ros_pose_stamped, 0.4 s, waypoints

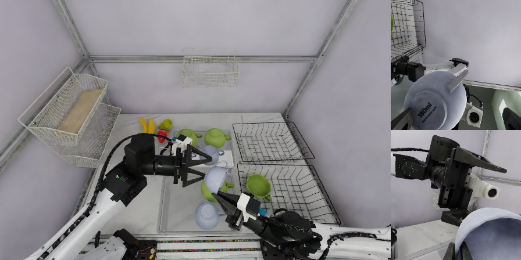R 109 -6 316, 52 83 19, 83 -55 13, 7. L 171 25 353, -2 -99 -12, 7 -13 99, 91. Camera -55 59 796, 64 -1 -76, -1 -100 1
right_pose: {position: {x: 0.1092, y: -0.0058, z: 0.3159}, orientation: {x: -0.535, y: -0.344, z: -0.698, w: 0.330}}
right_gripper: {position: 0.0069}
left_pose: {position: {x: 0.1715, y: 0.0252, z: 0.3533}, orientation: {x: 0.750, y: 0.019, z: -0.029, w: 0.661}}
left_gripper: {position: 0.0910}

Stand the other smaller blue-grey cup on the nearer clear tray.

right_pose: {position: {x: 0.1066, y: -0.0158, z: 0.3481}, orientation: {x: -0.503, y: -0.308, z: -0.723, w: 0.361}}
right_gripper: {position: 0.0000}
left_pose: {position: {x: 0.1571, y: 0.0053, z: 0.3497}, orientation: {x: 0.754, y: 0.007, z: -0.067, w: 0.653}}
left_gripper: {position: 0.0924}
